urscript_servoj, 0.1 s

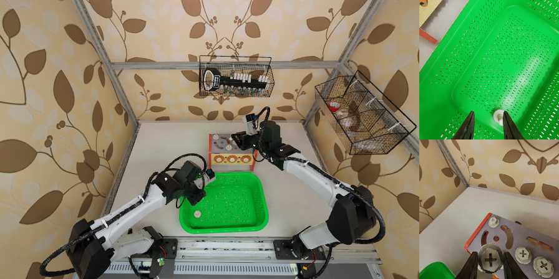R joints 27 88 70 -6 -15 13, 408 -50 267, 67 64 -38, 55 -77 -32, 30. L joints -41 65 50 -46 9 11, 191 103 138, 25 -42 -87, -82 -57 5, 34. Camera -112 57 875, 63 2 -77, 1 -100 -1
servoj([0.4676, 1.5325, 1.2285, -0.1045, -0.2692, 0.2308]) # right
rq_move(174) # right
servoj([-0.7225, 1.1390, 0.8764, -0.8092, 0.1596, 0.1924]) # left
rq_move(164) # left

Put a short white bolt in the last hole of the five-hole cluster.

servoj([0.4809, 1.5741, 1.3300, -0.3084, -0.2045, 0.0389]) # right
rq_move(255) # right
servoj([-0.7949, 1.2114, 0.9235, -0.9705, 0.0792, 0.3013]) # left
rq_move(162) # left
